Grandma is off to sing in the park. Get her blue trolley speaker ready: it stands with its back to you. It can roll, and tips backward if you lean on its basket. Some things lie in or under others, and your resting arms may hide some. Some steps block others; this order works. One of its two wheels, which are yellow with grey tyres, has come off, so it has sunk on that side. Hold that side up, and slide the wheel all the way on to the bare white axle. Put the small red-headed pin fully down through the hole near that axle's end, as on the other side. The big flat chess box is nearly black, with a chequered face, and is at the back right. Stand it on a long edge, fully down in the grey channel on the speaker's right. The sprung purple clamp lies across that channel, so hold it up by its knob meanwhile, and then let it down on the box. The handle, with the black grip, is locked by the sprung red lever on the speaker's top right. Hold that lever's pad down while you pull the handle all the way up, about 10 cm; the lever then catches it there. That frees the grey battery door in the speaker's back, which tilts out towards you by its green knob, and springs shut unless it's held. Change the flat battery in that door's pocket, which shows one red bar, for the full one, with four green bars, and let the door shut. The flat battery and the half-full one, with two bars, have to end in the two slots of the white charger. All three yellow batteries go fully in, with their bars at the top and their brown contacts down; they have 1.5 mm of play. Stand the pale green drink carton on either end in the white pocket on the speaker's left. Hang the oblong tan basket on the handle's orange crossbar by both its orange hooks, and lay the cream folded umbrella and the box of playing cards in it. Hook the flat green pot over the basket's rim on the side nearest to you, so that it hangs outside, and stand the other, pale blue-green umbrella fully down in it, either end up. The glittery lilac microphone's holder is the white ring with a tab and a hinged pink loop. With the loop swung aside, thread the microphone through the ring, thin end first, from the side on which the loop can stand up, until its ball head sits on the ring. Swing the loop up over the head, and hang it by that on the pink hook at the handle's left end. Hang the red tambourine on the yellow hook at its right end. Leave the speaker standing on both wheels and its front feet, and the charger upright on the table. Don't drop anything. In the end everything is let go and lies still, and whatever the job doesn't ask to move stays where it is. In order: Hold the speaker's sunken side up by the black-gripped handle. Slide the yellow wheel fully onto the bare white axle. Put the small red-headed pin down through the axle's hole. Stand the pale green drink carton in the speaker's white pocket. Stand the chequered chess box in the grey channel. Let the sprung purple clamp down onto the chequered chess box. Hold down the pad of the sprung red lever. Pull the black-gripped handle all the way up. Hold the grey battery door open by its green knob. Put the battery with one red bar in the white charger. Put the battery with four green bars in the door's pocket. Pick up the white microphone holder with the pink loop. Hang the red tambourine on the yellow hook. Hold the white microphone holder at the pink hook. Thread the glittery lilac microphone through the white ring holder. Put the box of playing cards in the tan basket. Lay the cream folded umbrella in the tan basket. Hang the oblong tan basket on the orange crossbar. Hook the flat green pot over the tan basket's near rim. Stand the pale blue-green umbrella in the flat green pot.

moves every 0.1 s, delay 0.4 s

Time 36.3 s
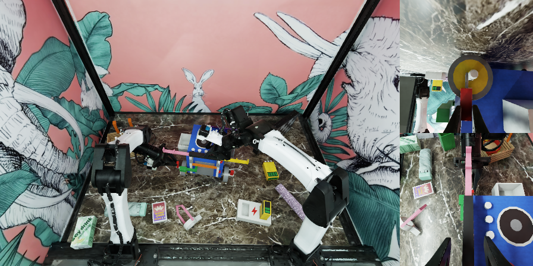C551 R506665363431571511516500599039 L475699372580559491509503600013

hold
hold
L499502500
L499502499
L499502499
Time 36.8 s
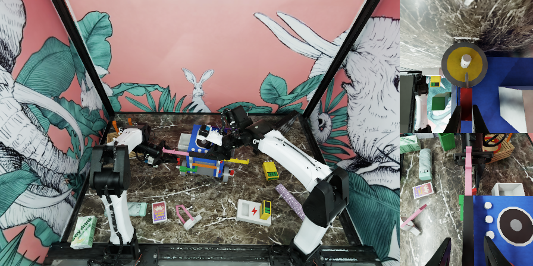C551 R506665363431571511516500599039 L476697374582557494508499600013

L499502499
L499502499
L499502499
L498504499
L497505499
L497506499
L497508499
L498508498
L498508498
L498508498
L498508498
L498508498
L498508498
L498507498
L498507498
L499507498
L499506498
L499504499
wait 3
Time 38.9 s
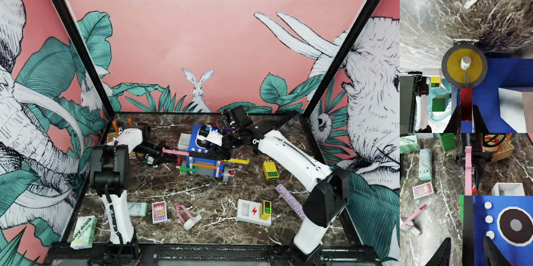C551 R506665363431571511516500599039 L475698373582557493508500600013

hold
L500500501
L500501502
L500503502
L500505502
L500503502
L500502501
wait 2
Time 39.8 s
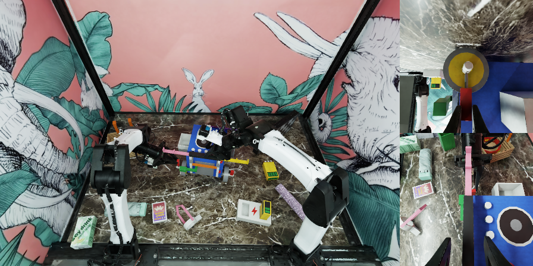C551 R506665363431571511516500599039 L475699373582557493508501600013

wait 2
L500503500
L500506500
L500508500
L500510501
L500507501
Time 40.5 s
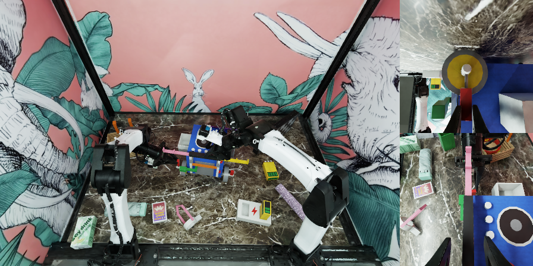C551 R506665363431571511516500599039 L475700373582558493508500600013

L500507501
L500507501
L500505501
L500503500
hold
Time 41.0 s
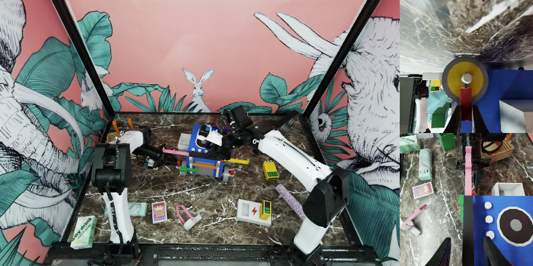C551 R506665363431571511516500599039 L475703373581558493508501600013

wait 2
L500501501500500500540
L500501500500500500540
L500501500500500500540
L500500500500500500537
L500500500500500500530
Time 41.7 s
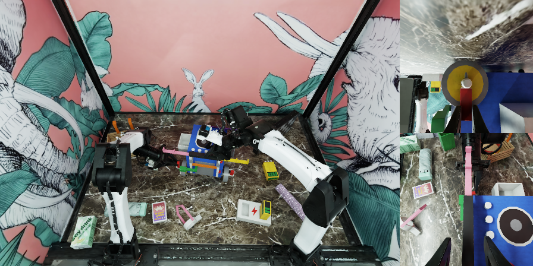C551 R506665363431571511516500599039 L475704374582557493508501600037

L500499500500500500513
L500499500
hold
hold
hold
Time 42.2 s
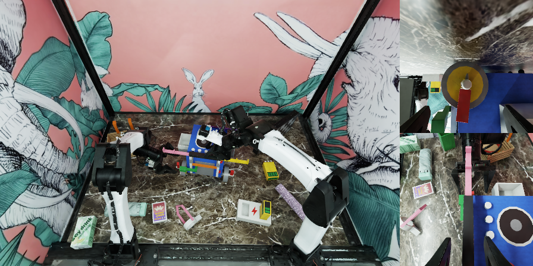C551 R506665363431571511516500599039 L475704373582557493508500600087

hold
L489491501
L477483502
L465477498502502502500
L461476492504505504500
L471482486503507504500
L477487475505512507500
L478490468509516511500
L475491462512518513500
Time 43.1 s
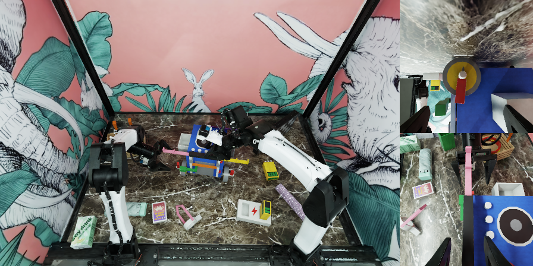C551 R506665363431571511516500599039 L465700375581559496507497600087

L471488459514519515500
L468488459515520516500
L468490460515521516500
L466493460514522517500
L465494460513522517500
